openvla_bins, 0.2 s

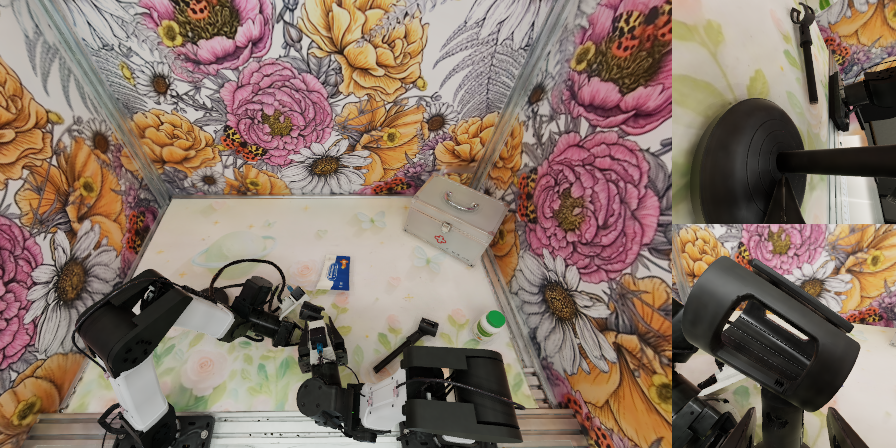R -40 235 674, -17 -69 70, 98 -16 8, 52. L -72 298 751, 89 41 18, 24 -10 -97, 0. Camera 797, 0 -65 -76

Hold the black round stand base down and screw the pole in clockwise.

127 128 127 129 109 105 139 128 128 128 128 128 128 0
